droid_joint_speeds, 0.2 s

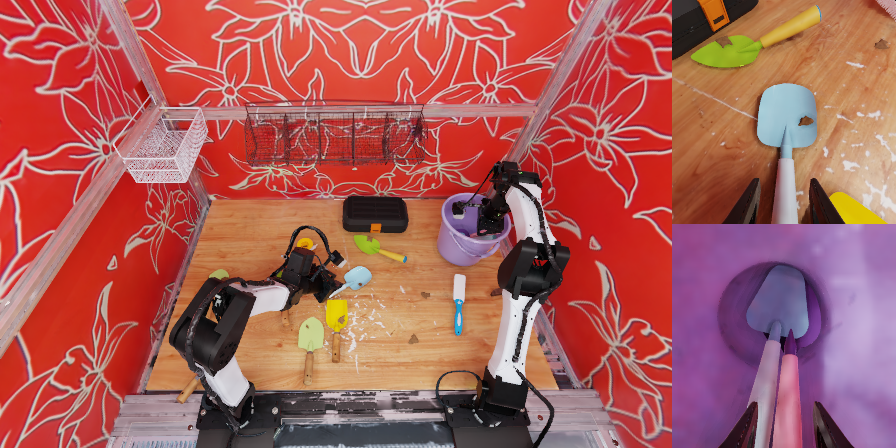R joints -12 135 137 -81 -1 -86, 484 -405 143, 18 -1 -98, 94 -28 18, 41. L joints -27 98 43 11 24 20, 335 64 69, 42 -65 -63, -83 -55 1, 35. Camera -129 63 894, 64 0 -77, -1 -100 0

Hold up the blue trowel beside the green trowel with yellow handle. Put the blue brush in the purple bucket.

[0.00, 0.01, 0.01, 0.00, 0.00, 0.01, 0.55, 0.00, 0.00, 0.00, 0.00, 0.00, 0.00, 0.63]
